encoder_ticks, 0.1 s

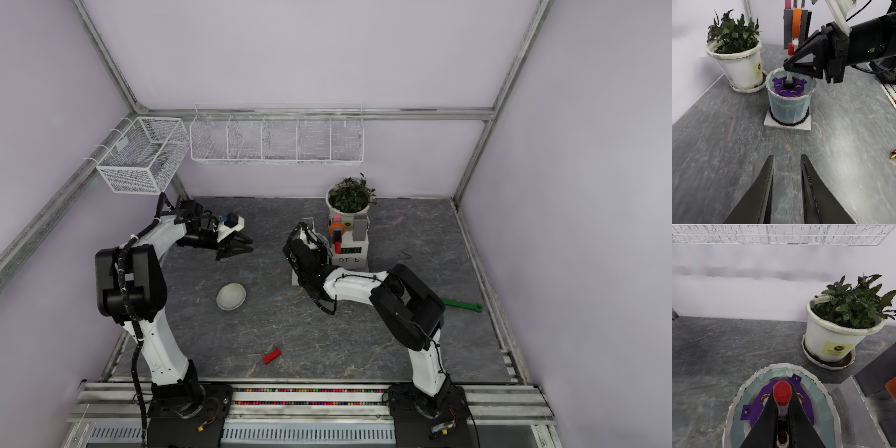R joints 50 112 69 15 43 20, 418 16 162, 95 7 -31, 7 -100 -1, 11. L joints 7 112 84 -56 62 83, 393 203 161, 15 -87 -47, -99 -17 0, 25. Camera -132 -64 886, 64 0 -77, 0 -100 0
2621,3318,2829,2222,2538,2274,11,2129,3321,3003,1413,2752,2993,25

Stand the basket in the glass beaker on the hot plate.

2624,3332,2830,2222,2541,2274,0,2129,3321,3003,1413,2752,2993,25
